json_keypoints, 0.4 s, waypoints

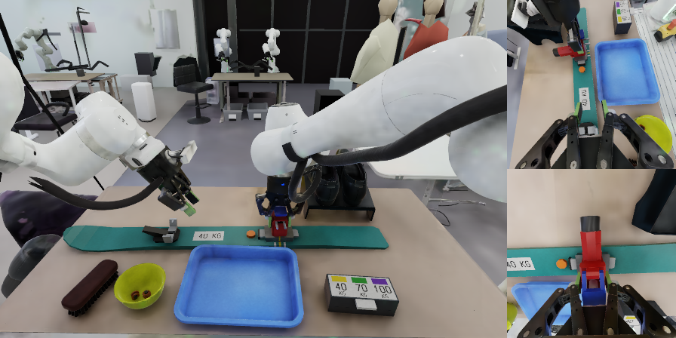R 547 -68 69, -5 0 -100, 4 -100 0, 45. L 510 169 153, 1 -58 -82, -100 -2 0, 42. Camera -99 1 590, 88 1 -47, 1 -100 0
{"right": {"points": [552.7, -67.7, 188.8, 545.3, -35.5, 68.9, 548.1, -100.7, 68.9]}, "left": {"points": [508.5, 238.3, 251.5, 478.8, 168.7, 153.3, 540.8, 169.7, 153.4]}}

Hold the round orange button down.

{"right": {"points": [552.2, -67.5, 188.8, 551.0, -54.0, 68.9, 541.5, -76.7, 69.0]}, "left": {"points": [508.5, 238.0, 251.2, 479.1, 168.5, 152.9, 540.6, 169.4, 153.1]}}
